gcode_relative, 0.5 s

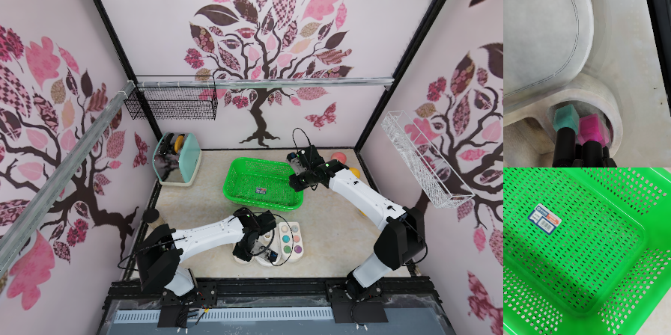R 366 -113 194, 44 24 -86, 47 -88 0, 36. L 125 92 85, 2 4 -100, -92 39 0, 14. Camera -132 65 887, 64 0 -76, -1 -100 -1

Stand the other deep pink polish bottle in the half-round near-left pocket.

T1 G91 G1 X0.0 Y0.0 Z0.0 A0.0 B0.0 C0.0 S35.9
T2 G91 G1 X0.3 Y0.1 Z-8.0 A1.5 B0.7 C0.0 S0.0
